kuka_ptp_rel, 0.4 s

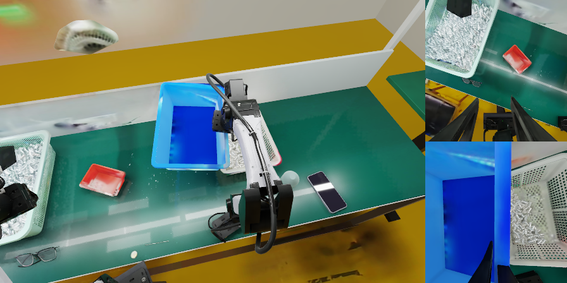R joints -25 67 66 -60 -11 12, 266 -318 215, 50 -3 -86, -49 -83 -26, 4. L joints 12 78 98 -85 6 11, 272 272 310, 44 -1 -90, 0 -100 1, 50. Camera -115 -46 851, 45 -28 -85, -53 -85 0

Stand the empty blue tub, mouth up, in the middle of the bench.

R: PTP_REL {A1 14.44, A2 9.22, A3 2.04, A4 6.85, A5 1.86, A6 3.18}
R: GRIP(0.0)
L: GRIP(50.0)
